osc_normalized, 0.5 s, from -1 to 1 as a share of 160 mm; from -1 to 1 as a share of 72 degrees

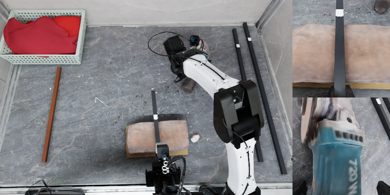R 500 -235 49, 41 -56 -72, -41 -82 40, 93. L 136 -60 94, 79 6 -61, 7 -100 -1, 14. Camera 71 -14 781, 37 -1 -93, -2 -100 0

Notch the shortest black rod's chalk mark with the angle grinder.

[-0.001, 0.001, 0.001, 0.002, -0.002, -0.001, -1.00, 0.006, 0.006, 0.001, 0.005, -0.007, -0.001, 1.00]
